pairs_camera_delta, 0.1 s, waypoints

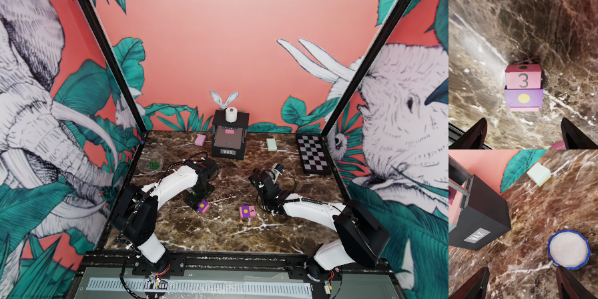R 172 119 870, 5 -36 93, 76 62 20, 70. L -103 233 835, -1 65 76, 61 -60 53, 83. Camera 863, 1 -64 -77

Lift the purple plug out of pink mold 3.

R: position x=+76 y=+60 z=-11 rotation rx=-15.7 ry=+13.3 rz=-16.1 grip=+1 | L: position x=-1 y=-1 z=+2 rotation rx=+1.0 ry=-0.6 rz=-0.1 grip=+1
